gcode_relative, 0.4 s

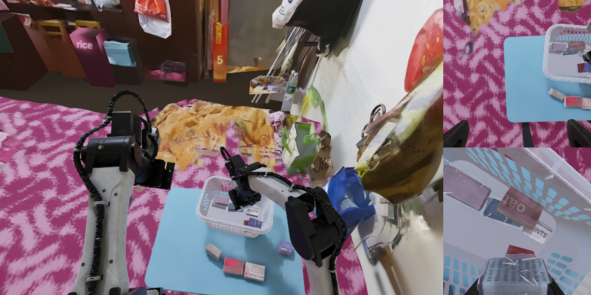R 389 -2 127, 20 -3 -98, 45 -89 12, 52. L 277 269 403, 44 -2 -90, -3 -100 1, 94. Camera -81 64 934, 68 4 -73, 10 -99 3

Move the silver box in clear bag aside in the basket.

T1 G91 G1 X-6.6 Y32.6 Z-34.8 A-1.4 B-0.7 C-14.0 S41.7
T2 G91 G1 X0.0 Y0.0 Z0.0 A0.0 B0.0 C0.0 S94.0
